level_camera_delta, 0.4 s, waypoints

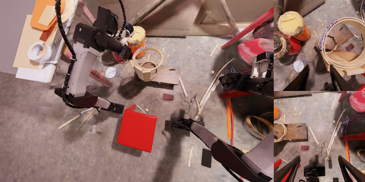R 415 414 123, 12 88 46, 97 -1 -23, 93. L -99 422 326, 37 86 35, 71 -2 -71, 50. Camera 730, -10 98 19, 99 11 0

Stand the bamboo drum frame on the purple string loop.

L570513547507551491499
